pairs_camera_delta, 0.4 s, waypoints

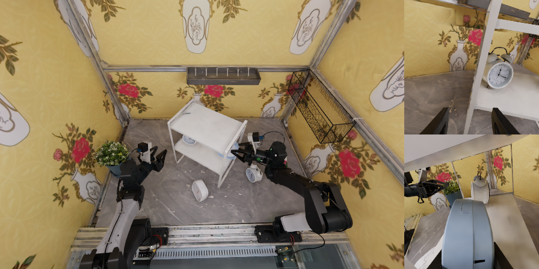R 155 70 798, -95 -25 20, 31 -55 78, 39. L -196 74 781, 43 -64 63, 90 24 -37, 50. Camera 894, 1 -64 -77

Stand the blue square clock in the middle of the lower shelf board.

R: position x=-4 y=+7 z=+18 rotation rx=+0.4 ry=+1.1 rz=+0.8 grip=-39 | L: position x=+0 y=+1 z=+1 rotation rx=+0.3 ry=+0.2 rz=-0.1
